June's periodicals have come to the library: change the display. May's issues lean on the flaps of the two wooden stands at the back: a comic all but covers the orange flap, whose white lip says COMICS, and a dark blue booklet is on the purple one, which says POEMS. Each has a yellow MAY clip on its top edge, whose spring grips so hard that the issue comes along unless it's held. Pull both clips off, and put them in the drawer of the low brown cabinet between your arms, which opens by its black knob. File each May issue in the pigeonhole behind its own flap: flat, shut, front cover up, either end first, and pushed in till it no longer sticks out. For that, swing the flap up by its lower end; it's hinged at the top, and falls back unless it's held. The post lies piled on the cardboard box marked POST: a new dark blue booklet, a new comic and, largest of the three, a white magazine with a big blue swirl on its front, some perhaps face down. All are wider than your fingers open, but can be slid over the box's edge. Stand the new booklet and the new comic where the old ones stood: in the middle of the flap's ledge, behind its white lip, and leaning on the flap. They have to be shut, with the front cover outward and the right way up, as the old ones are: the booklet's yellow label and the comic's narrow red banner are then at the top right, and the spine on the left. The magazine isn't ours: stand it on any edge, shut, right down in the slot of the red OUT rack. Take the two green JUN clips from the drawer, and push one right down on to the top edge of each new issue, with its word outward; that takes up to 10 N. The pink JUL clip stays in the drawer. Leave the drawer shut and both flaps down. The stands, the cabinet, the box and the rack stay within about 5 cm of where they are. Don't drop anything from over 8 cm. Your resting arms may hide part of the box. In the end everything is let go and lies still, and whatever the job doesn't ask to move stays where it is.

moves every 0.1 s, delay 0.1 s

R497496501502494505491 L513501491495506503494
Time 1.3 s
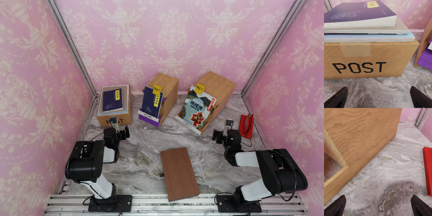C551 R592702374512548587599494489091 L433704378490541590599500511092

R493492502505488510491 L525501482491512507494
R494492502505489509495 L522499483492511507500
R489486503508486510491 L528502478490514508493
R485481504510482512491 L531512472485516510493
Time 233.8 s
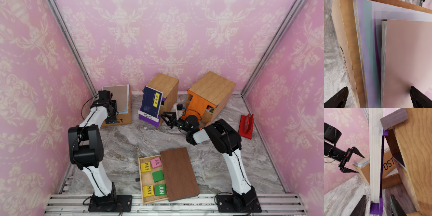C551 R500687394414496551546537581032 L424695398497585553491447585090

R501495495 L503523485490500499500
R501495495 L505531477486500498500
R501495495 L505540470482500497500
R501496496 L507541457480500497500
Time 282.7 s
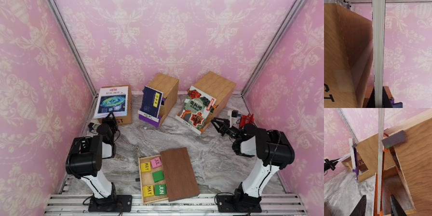C551 R573682381426504567563538568032 L425681388493508599500400508008

L500483501507500501493
L501487501505500501493
L500490501504500501493
L499491500503500501493
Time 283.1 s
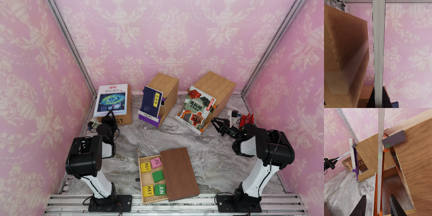C551 R573682381426504567563538568032 L425679389493505600500400505008

L499491500503500501493
R493487495495499503500 L500487500503500501493
R487474491490497507500 L501484501503500501493
R484470489487496508500 L501484501
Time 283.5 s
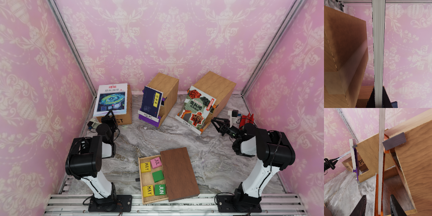C551 R572677380425503566562539568032 L425677388492503600501400503008

R478470488481495511506 L500478501
R475474489473494513506 L499475501
R471469492470493514506 L504463498499501500493
R470463496469493514500 L510453495499503499493
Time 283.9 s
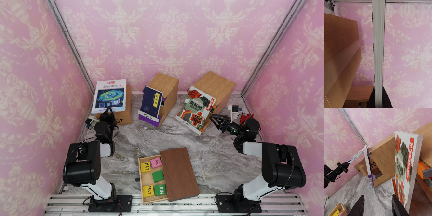C551 R564663376420504559552553567038 L425667388492499600501400499008

R469465498467494514505 L519451491499505498493
R468470499464495514500 L528454490498508497493
R466471500463496513500 L537464490497511497493
R466468501464496512500 L541472490495513497493
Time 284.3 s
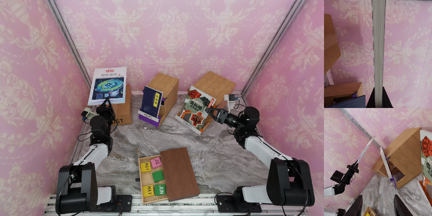C551 R552648374414506550538574556043 L432644383498491600500400491008

R467471503468497510500 L543484492495515498493
R469476504471498509500 L544490493495515498493
R470481504473499507500 L543493494496515499493
R468490510478500505500 L545496494497516499493
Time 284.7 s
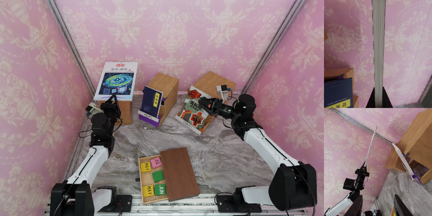C551 R541636374410509542527588538043 L445637380512491599497400491008

R466499517482501503500 L547495493500517499493
R466507522485502502500 L547494492501517499493
R478510519488503501500 L548496491503517498493
R490506514493503500500 L548498490505517498493
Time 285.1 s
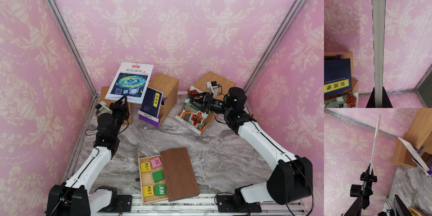C551 R530635377409512539523594526043 L459636377527492596495400493008

R498502510497503500500 L547500489506517497493
R499500508 L546508490507517497493
R499501507 L545519491506516497493
R499501507 L542524492505515498493
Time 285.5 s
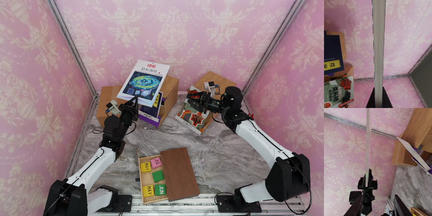C551 R530636377409512540523594524043 L473636374542484589490401487008

R499501507 L531518493504511498493
R499502507 L524511493505510497493
R499501507 L520506492507508497493
R499501507 L520508492506508497493
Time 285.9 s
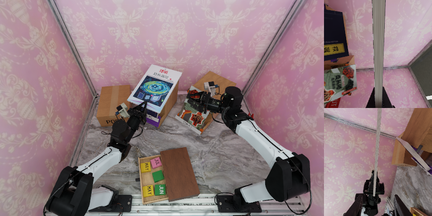C551 R530636377409512540523594524043 L482640372550480584487402485008

R499501507 L519512492504508498493
R499501507 L516512494503507499493
R499501507 L513511495502506499493
R499502506 L513511495502505499493
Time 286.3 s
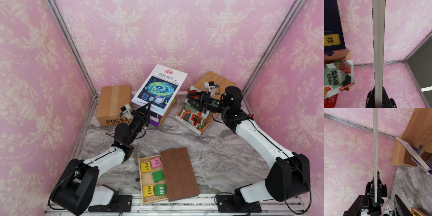C551 R530635378409512540523594524043 L486642370554476580484403482008

R499502504 L513512495501505499493
R499502502 L513514495501505500493
L511515496500505500493
L508514497500504500493
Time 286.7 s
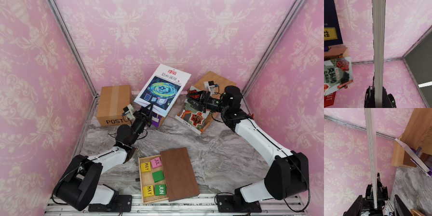C551 R530636379410513541524594523043 L489643369557473578482404480008

L507512498499503500493
L506511498
L505511498
L504512499
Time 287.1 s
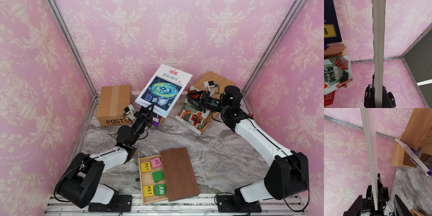C551 R530636379410513541524594523043 L489642369557472577481404479007

L504513499498502501493
L504513499498502501493
L504513500498502501493
L504514500497502502493
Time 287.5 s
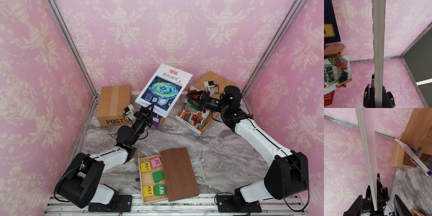C551 R529636379410513541524594523043 L489642369557471577481404478007

L504515500497502502493
L504515500497502502493
L504515500497502502493
L504515500497502502493
L504515500497502502493
L504514501497501502493
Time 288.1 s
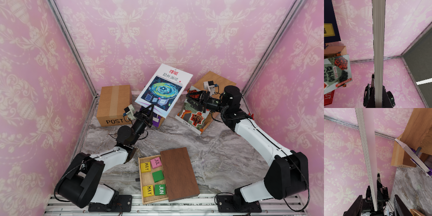C551 R529636379410513541524594523043 L489643369558472577481404479007

L503509501
L502503500
hold
hold
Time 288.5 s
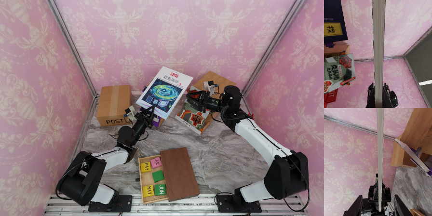C551 R529636379410513541524594523043 L490646369559474577482403481007

R491502504
R482503507
R483503507
R485502508
R489498509
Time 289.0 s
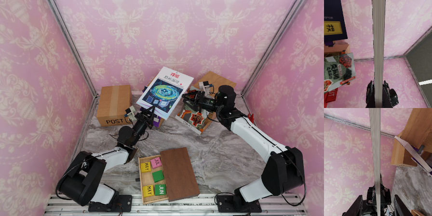C551 R524639381409515539525595521043 L490646369559474577482403481007

R488496509
R490496507
R492497506
R494496506
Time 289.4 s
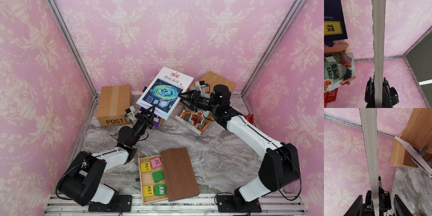C551 R520639382409515540525594522043 L490646369559474577482403481007

R493496506
R494496505
R494496504
R494497505
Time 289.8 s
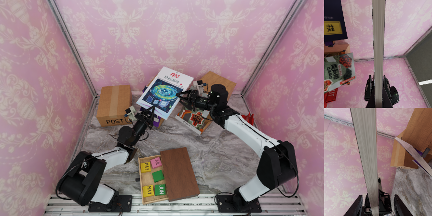C551 R518639384410515540525594522043 L490646369559474577482403481007

R495496504
R497496503501500502460
R500495502501500502460
R501495502501500502480
